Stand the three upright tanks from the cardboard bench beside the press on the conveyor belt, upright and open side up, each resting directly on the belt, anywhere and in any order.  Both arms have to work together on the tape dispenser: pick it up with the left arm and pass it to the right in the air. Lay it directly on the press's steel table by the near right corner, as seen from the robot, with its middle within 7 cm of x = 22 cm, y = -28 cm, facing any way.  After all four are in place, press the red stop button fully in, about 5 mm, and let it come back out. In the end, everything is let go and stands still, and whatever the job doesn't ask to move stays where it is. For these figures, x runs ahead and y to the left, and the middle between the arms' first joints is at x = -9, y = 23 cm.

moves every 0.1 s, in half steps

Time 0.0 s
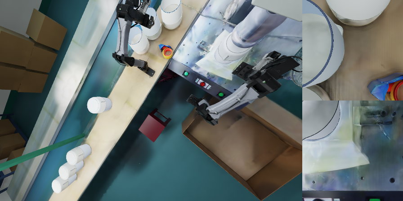C606 R592671289523590538582503443092 L448672393524589539584501445092

L506514489500514502480
L512526476499530506480
L518536464499542508489
L525530459501552506500
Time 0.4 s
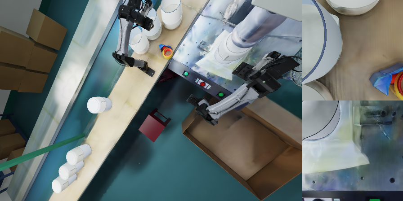C606 R592671289523590538582503443092 L448678391522592533578503438073

L532524454504558503500
L534524455504560503500
L534526453502562502500
L534528453502562502500
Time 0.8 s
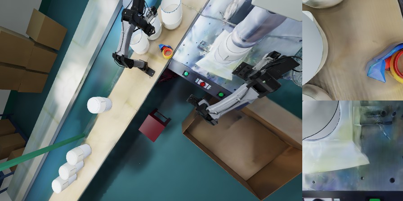C606 R592671289523590538582503443092 L451684385525593525560505420072

L534528453502562500500
L532530452500562500500
L532528452500560500500
L532528451500560500500
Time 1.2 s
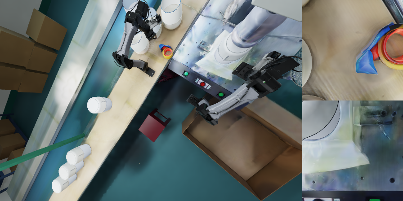C606 R592671289523590538582503443092 L454691379527595516536505407072

L533530449500562500500
L531530448500560500500
L528530450500560502500
L528530450498560502500
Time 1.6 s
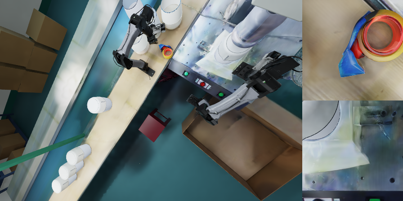C606 R592671289523590538582503443092 L457697373526596508510505401072

L529530448498560502500
L527534448496558501500
L521524461494542499500
L518522464494540499500
